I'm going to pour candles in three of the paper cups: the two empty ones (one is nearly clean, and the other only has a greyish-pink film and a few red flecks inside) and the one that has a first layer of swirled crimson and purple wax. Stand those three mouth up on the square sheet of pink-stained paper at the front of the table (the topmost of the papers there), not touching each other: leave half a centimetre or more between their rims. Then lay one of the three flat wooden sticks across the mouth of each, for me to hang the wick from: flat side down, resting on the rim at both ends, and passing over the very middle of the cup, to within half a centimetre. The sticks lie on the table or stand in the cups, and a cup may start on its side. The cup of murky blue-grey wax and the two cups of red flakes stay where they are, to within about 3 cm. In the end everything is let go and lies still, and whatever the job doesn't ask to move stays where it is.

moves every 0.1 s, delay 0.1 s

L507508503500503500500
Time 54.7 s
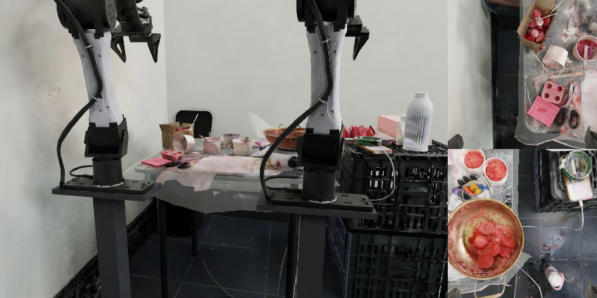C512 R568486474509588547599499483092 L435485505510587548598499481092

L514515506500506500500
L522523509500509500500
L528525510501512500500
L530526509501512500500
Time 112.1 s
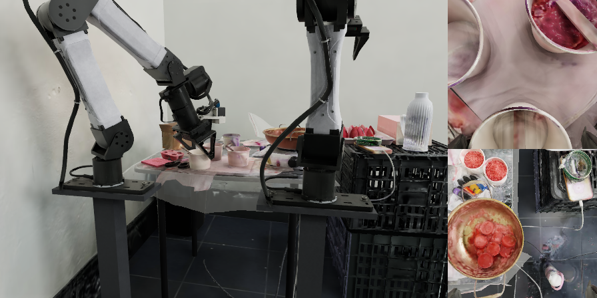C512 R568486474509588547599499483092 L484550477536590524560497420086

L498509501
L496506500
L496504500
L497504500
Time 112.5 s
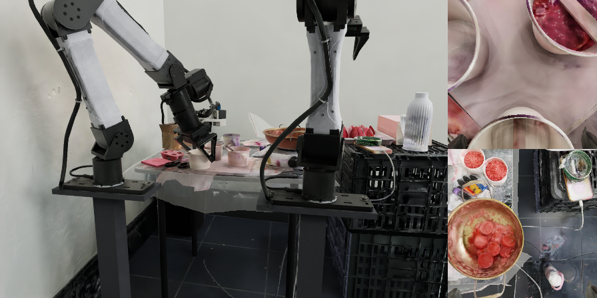C512 R568486474509588547599499483092 L485552478535591523560497420086

L497504500500499501495
L497504500500499501495
L496504500500499501494
L497503500500499501494
L497503500500499501494
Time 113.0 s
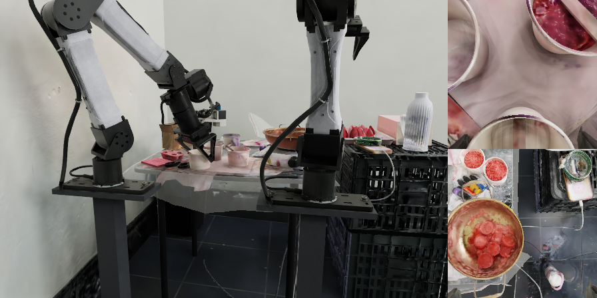C512 R568486474509588547599499483092 L485552478535591523560497420079

L497503500500499501494
L497503500500499501494
L497503501501499501494
L497503501500499501494
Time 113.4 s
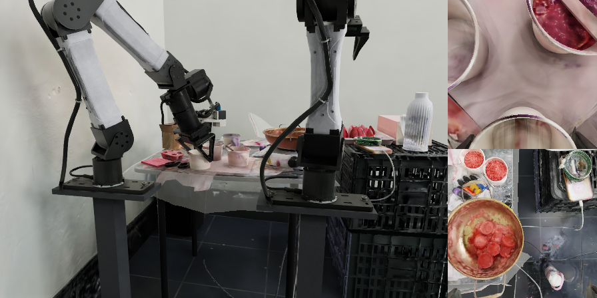C512 R568486474509588547599499483092 L485552478535591523560497420070

L497502500500499501494
L498501500500499501494
L498501500500499501495
L498501501500499501495
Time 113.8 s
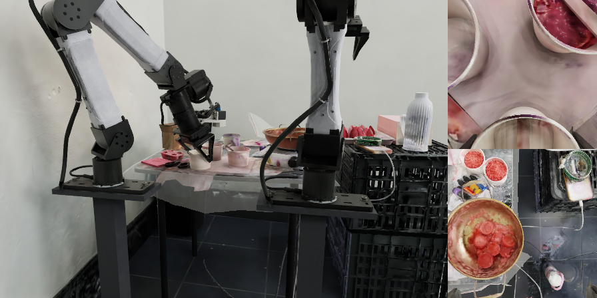C512 R568486474509588547599499483092 L485552478535591523560498420066

L498501500500499501507
L498501501
L498501500
L498501501
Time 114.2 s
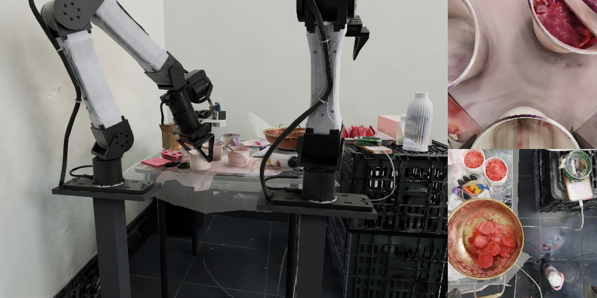C512 R568486474509588547599499483092 L484552478535591524560498420066

L498501501
L498501501
L498501501
L498501501
L498501501
L498501500
L498501500
L498501500
L498501500
L498501500
L498501500
L498501500
L498501500
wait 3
L503499501502500499500
L507497502503500498500
L510496502503500497500
L510496502503500496500
L511497501502501496500
L513498499501502496500
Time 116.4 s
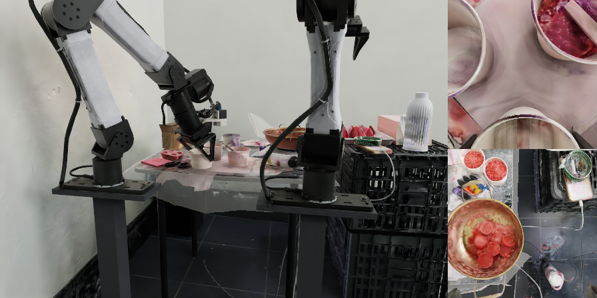C512 R568486474509588547599499483092 L485552479535590527561500421066

L513498498500502496500
L509501497499502498500
L507503497498502498500
L507503497498502498500
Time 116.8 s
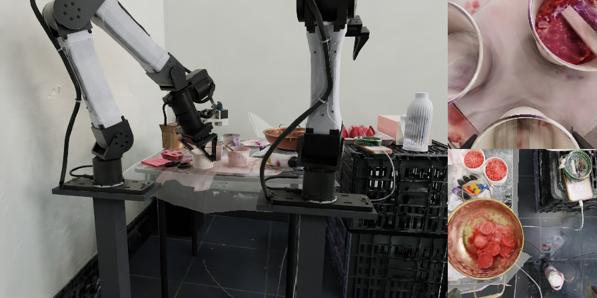C512 R568486474509588547599499483092 L486552479536589528561501421066

L507503496498502498500
L507502496498502499522
L506503496498502499522
L507500497498502498511
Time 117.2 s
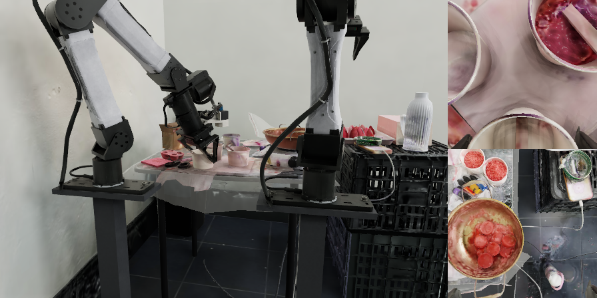C512 R568486474509588547599499483092 L487553479535590528561501421082

L507498497499502497500
L507498497499502497500
L507498497499502497500
L507498497499502497500
L507498497499502497500
L507498497499502497500
L505498498
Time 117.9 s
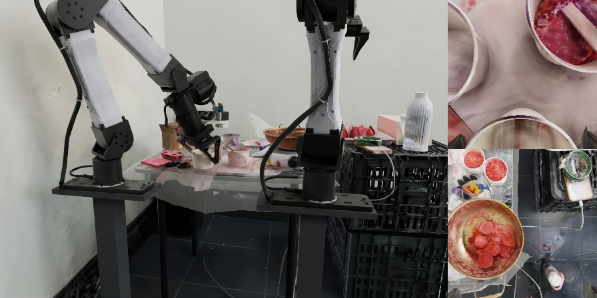C512 R568486474509588547599499483092 L487553479535589528561501421087

L504499498
L503499498
L503499499
L503499499
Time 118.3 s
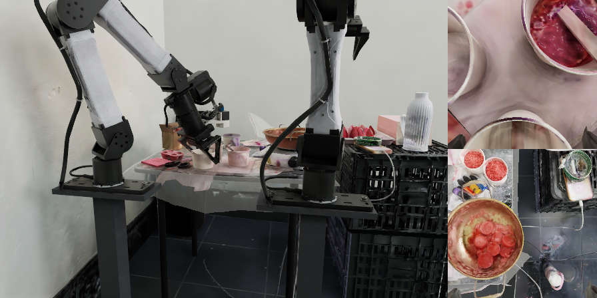C512 R568486474509588547599499483092 L487553479536589527560500420087

L503499499
L503499499
L503499499
L502499499
L502499500
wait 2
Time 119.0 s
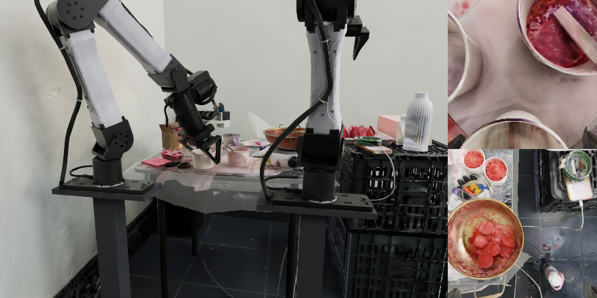C512 R568486474509588547599499483092 L488553478537589526560499420087

hold
L503489502503500496500
L505479504506500493500
L501459502502495496500
L497445499498490499500
L505437500495484501495
L514434502495480501495
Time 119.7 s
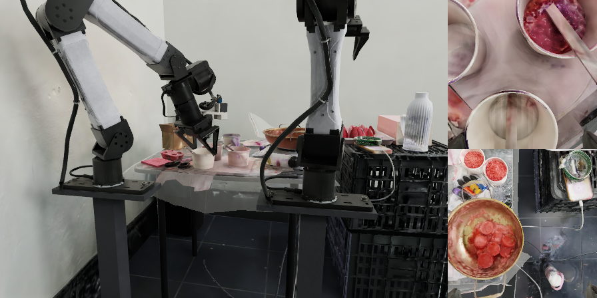C512 R568486474509588547599499483092 L486544475534591523563496422086

L523453500494479503494
L528474499495480504494
L524488499496482504494
L518495500497484504494
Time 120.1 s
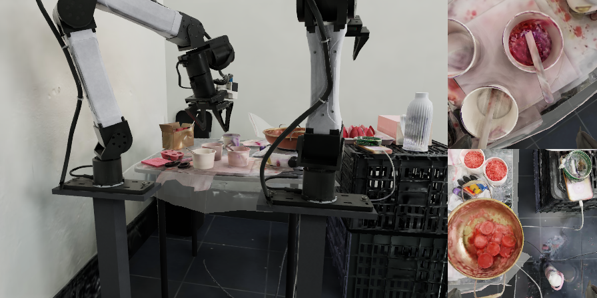C512 R568486474509588547599499483092 L494532473525595518574493433077

L516497503498485503494
L514499503499488502494
L509498504500490502494
L505497505501492501494
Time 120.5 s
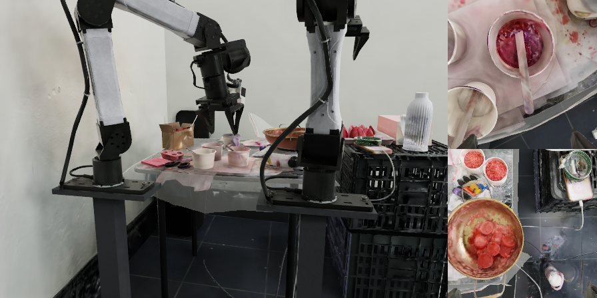C512 R568486474509588547599499483092 L498534471519597515582493443068

L504498507501493501494
L504500507501494502494
L504500507501495502494
L504500506501496501494
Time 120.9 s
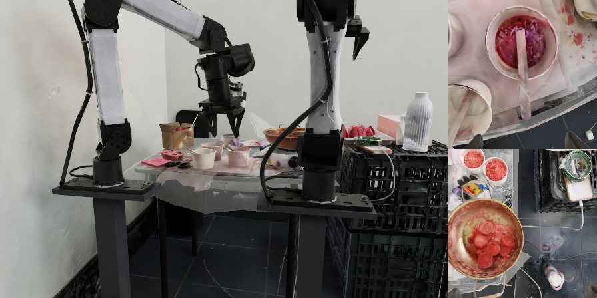C512 R568486474509588547599499483092 L499536471516598513585493448059

L503499506501496501494
L503497506502497500494
L503495506502498500494
L503494506503499499494
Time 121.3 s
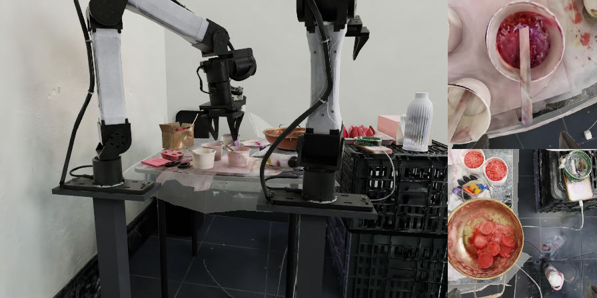C512 R568486474509588547599499483092 L499538471514598512587494451050

L504494506503499499494
L503494506503499499494
L503494506503499499494
L503494506503499499494
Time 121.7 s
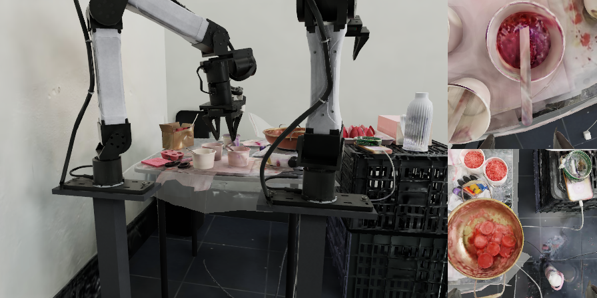C512 R568486474509588547599499483092 L499538471514598512587494451041

L503494506503499499494
L503494506503500500494
L503494506503500500494
L503494506503500499495
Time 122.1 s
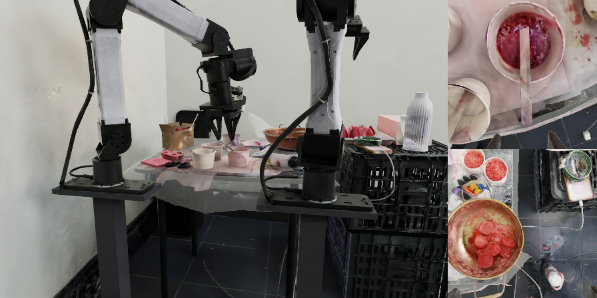C512 R568486474509588547599499483092 L499538471514598512587494451032

L503493506
L503493506
L503493506
L503493506
L503493506
L503493506
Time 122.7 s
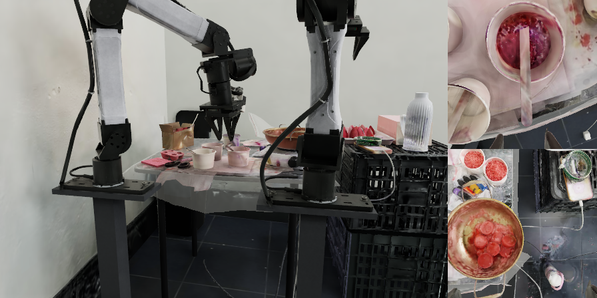C512 R568486474509588547599499483092 L499538471514598512587494451029

L501495505
L500497504
L499498502
L500498502
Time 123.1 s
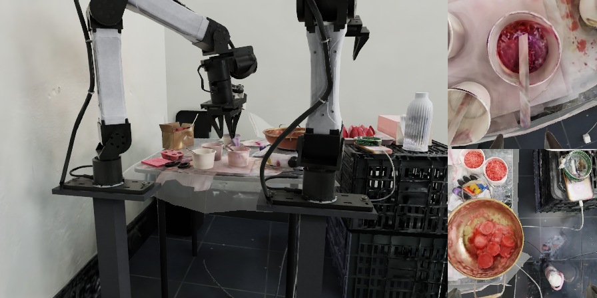C512 R568486474509588547599499483092 L500537472515598514587494451029

L500499502
L500499501
L499499501
hold
L501506501500500502500
L502511501499500504500
L502513500499500504500
L502513500499500504500
L502511499499500503500
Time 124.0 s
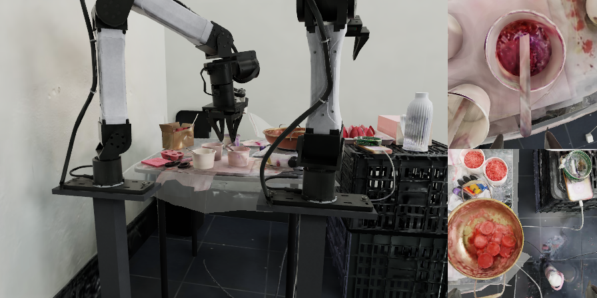C512 R568486474509588547599499483092 L500540473512598513587496451029

L501511499499500503500
L501511499499500503500
L501508500
L500509499499500503500
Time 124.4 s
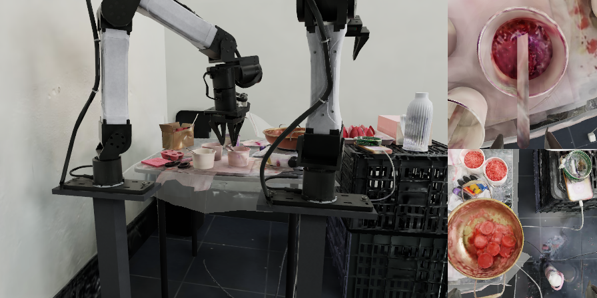C512 R568486474509588547599499483092 L501543472509599512587498451029

L499509499498500503500
L499507499
L500505500
L500502500
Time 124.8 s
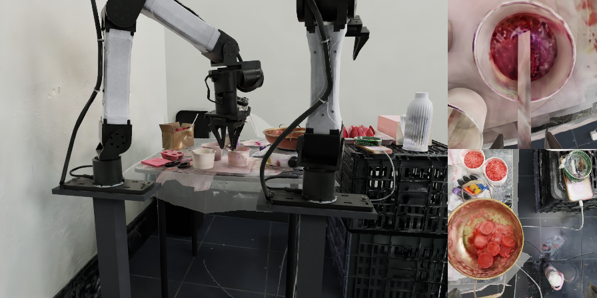C512 R568486474509588547599499483092 L501545472507599511587499451029

L500502500
L500502500
L500502500500500500495
L500502500500500500495
L500502500500500501490
L499502499499500501490
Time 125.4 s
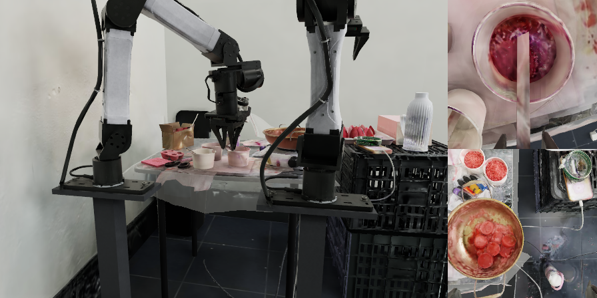C512 R568486474509588547599499483092 L501545472507599511587499451022

L499502499499500501490
L499501499500500501492
L499501499500500501494
L499501499500500501495
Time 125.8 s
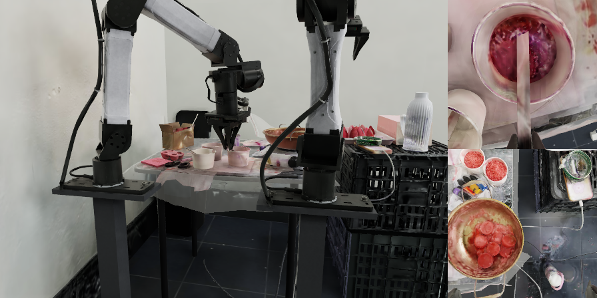C512 R568486474509588547599499483092 L501545472507599511587499451008

L499501499500500501495
L499501499500500501495
L499501499500500501505
hold
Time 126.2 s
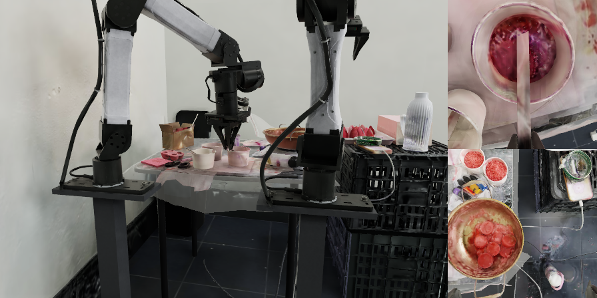C512 R568486474509588547599499483092 L501545472507599511587499451008

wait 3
L499489498501500497500
L498476496502500494500
L501466499508500489500
L505459504514500485500
